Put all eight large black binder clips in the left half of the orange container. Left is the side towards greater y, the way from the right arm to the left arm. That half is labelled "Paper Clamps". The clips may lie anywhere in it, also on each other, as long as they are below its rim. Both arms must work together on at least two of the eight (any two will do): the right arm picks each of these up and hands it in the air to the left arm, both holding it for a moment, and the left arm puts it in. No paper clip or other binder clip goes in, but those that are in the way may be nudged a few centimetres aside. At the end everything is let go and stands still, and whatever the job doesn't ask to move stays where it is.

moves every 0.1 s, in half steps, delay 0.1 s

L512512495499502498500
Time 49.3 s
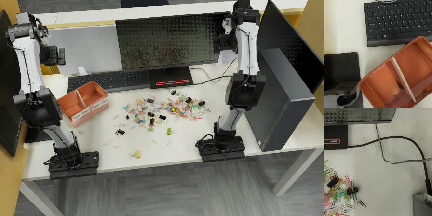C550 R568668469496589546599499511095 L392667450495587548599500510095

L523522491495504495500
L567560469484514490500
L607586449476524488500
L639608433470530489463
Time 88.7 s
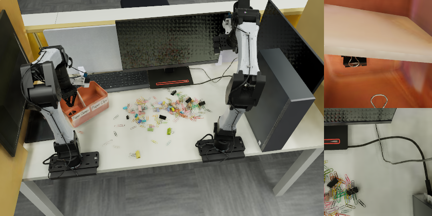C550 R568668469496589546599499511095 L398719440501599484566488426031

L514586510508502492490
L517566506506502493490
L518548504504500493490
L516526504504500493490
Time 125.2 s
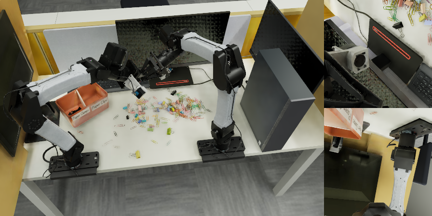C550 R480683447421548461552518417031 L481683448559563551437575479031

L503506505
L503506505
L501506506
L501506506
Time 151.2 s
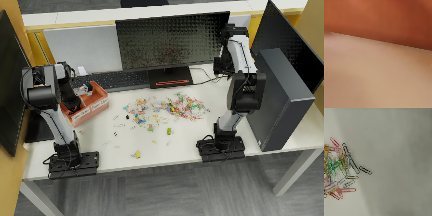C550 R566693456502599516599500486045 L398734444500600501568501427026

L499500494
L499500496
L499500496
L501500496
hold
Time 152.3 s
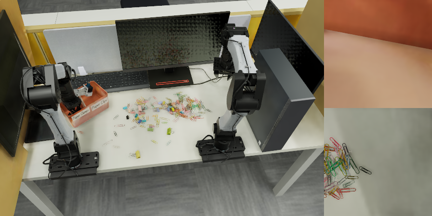C550 R566693456502599516599500486045 L398734443500600499569500427026

L507432471488502497500
L504394476492500498500
L502364492
L500352498504502499500
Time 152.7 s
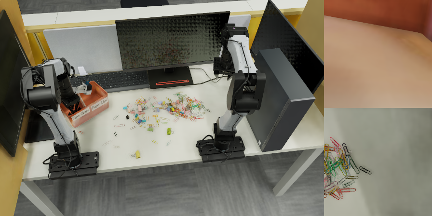C550 R566693456502599516599500486045 L399726440501600493569494427026

L500376502506502499500
L500402502506502499500
L500440500506500499500
L499464504508500500500
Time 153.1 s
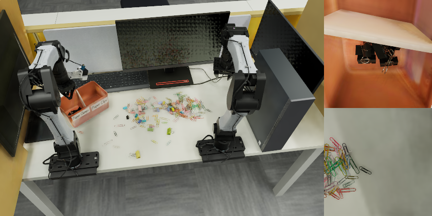C550 R566693456502599516599500486045 L398708443500600496569497427026

L499482504508502500500
L501486506508502500500
L500486508510502500500
L500486508510502500500
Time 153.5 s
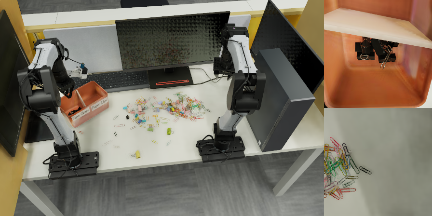C550 R566693456502599516599500486045 L398706443500600496569497427026

L498486508510502500500
L498486508510502500500
L500486508510502500500
L500488508508502500500
L500492508506500499500
L500498508
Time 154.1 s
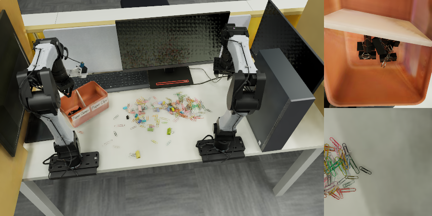C550 R566693456502599516599500486045 L398704443500600498568499427026

L501500506
L499500504
hold
hold
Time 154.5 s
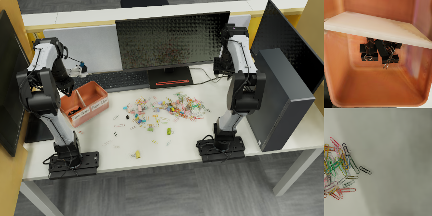C550 R566693456502599516599500486045 L398704444500600500568500427026

hold
hold
hold
hold
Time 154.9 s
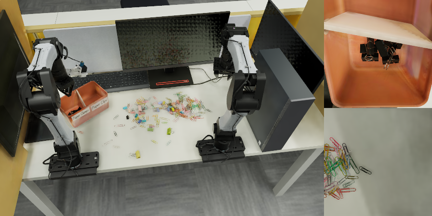C550 R566693456502599516599500486045 L398704444500600500568500427026

hold
hold
hold
hold
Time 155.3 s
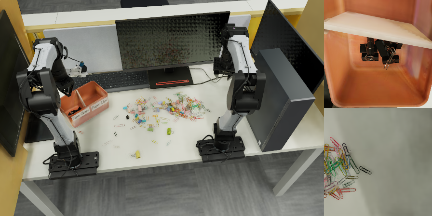C550 R566693456502599516599500486045 L398704444500600500568500427026

hold
hold
hold
hold
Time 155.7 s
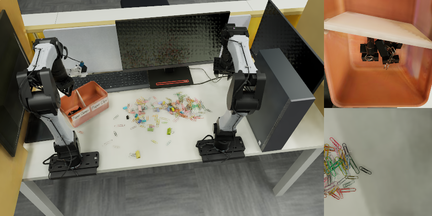C550 R566693456502599517599500486045 L398704444500600500568500427026

done
